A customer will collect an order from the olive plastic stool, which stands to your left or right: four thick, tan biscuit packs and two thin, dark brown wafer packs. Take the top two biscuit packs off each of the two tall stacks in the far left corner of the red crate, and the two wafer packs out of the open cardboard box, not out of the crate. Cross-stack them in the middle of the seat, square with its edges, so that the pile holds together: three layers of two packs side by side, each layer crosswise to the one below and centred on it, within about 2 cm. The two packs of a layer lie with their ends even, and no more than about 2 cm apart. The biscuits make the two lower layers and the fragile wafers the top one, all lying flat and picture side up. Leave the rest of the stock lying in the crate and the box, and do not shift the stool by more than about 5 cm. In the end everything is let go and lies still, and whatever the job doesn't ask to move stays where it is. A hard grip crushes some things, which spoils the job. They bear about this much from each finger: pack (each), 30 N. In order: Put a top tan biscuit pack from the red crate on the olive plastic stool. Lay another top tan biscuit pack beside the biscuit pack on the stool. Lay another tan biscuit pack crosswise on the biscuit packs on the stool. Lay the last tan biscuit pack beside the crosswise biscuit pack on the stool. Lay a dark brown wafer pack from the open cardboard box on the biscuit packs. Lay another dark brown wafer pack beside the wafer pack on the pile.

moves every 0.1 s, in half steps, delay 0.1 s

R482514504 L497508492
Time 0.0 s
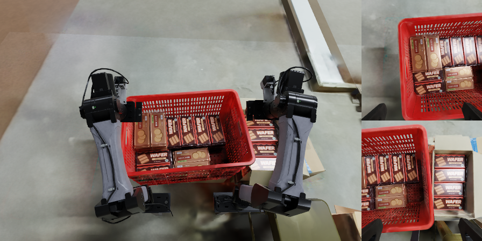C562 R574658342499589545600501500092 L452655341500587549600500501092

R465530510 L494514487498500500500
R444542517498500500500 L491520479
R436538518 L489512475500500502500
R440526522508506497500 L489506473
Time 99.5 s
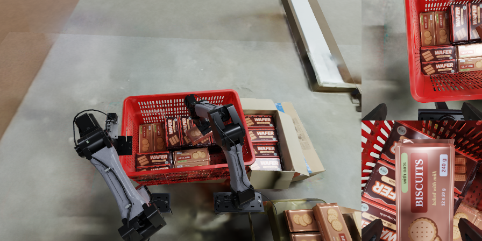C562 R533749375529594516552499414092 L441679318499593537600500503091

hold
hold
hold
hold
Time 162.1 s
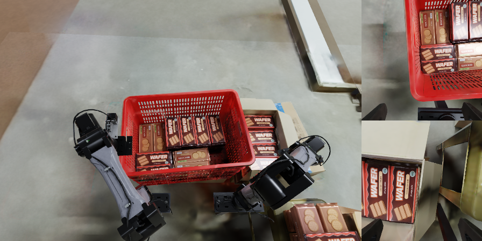C562 R623724309527596504507502400090 L441679318499593536600500503091

R497532559495516489493
R500524548495512489500
R508518547498514486500
R515514557500516484500
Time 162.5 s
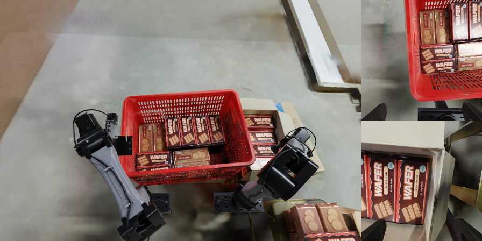C562 R618732317525597501506500400084 L441679318499593536600500503091

R513522573500514484500
R516512561500512484500
R515514559502514482500
R514518561502514482500
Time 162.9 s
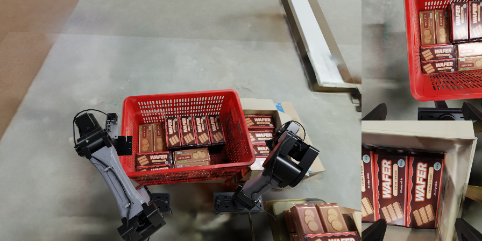C562 R616738326525597501505500400084 L441679318499593536600500503091

R509530573500512484500
R511520559500510484500
R515524553500512484500
R514528551502512484500
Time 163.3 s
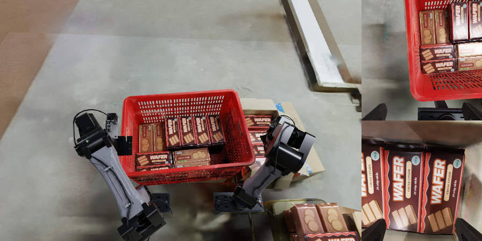C562 R614745336526597500504499400084 L441679318499593536600500503091

R513536555500510484500
R510534549500510486500
R515526536500510486500
R519520524502510484500
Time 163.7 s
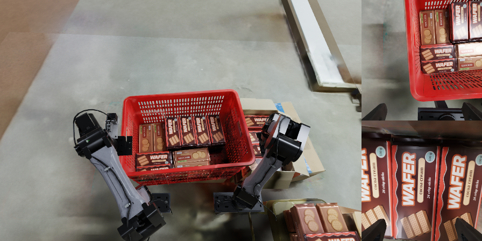C562 R613753343526597500503499400084 L441679318499593536600500503091

R520518514500508484500
R517516510498506486500
R517514506498506486500
R515510508498506486500
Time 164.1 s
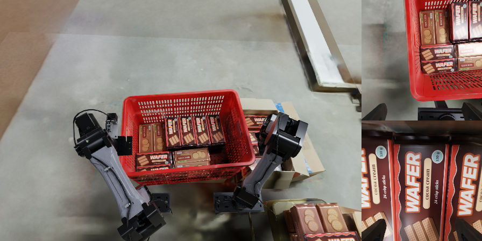C562 R613757344526596500502500400084 L441679318499593536600500503091

R515508508498506486500
R515508506498506486500
R515508506496506486500
R515502504496504486500
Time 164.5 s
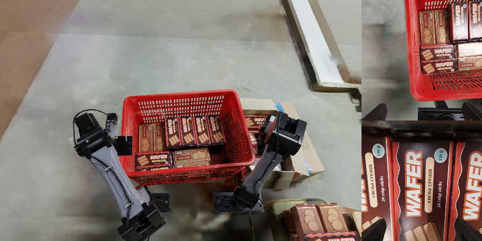C562 R613760344527596501501501400084 L441679318499593536600500503091

R515498504496504486500
R517492506498504486500
R515492504496504486500
R514492502497504488500
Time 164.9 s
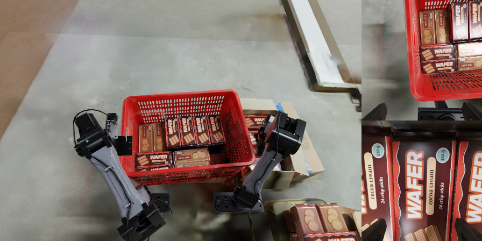C562 R614761345527596501501501400084 L441679318499593536600500503091

R514492500497504488500
R512494500497504490500
R510496499497504492500
R506498499497504494500
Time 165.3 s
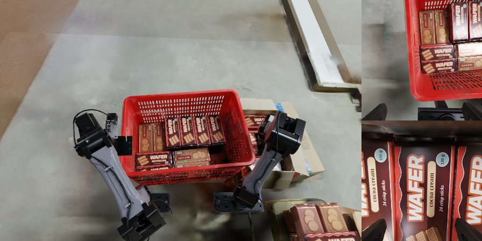C562 R615760345531595500500500400084 L441679318499593536600500503091

hold
hold
hold
hold
